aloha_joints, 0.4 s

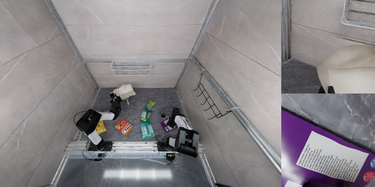R joints -16 73 33 -41 -1 -69, 202 -361 33, 15 -3 -99, 79 -60 14, 34. L joints -28 100 39 65 -48 -6, 435 214 226, 94 34 6, 33 -93 16, 3. Camera -118 -56 906, 64 0 -77, 0 -100 0
[-0.493, 1.746, 0.688, 1.130, -0.843, -0.101, 0.03, -0.281, 1.274, 0.573, -0.711, -0.014, -1.208, 0.37]

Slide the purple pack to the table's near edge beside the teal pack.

[-0.493, 1.746, 0.688, 1.130, -0.843, -0.101, 0.00, -0.313, 1.234, 0.540, -0.760, 0.008, -1.201, 0.37]
